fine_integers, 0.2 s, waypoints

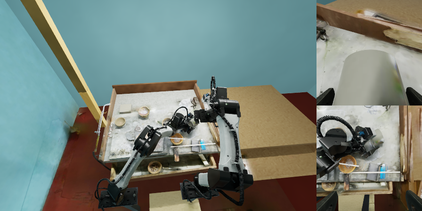R 278 -274 309, 47 0 -88, -2 -100 -1, 94. L 433 -286 40, 38 -83 -42, -91 -41 0, 94. Camera -128 5 878, 68 -5 -73, -8 -100 -1
27818,-27407,30901,-30433,283,-7535,9400,43289,-28612,4027,18821,-12180,12129,9400

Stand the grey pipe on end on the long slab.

27815,-27405,30905,-30432,283,-7536,9400,43293,-28823,4374,18826,-12183,12147,9400
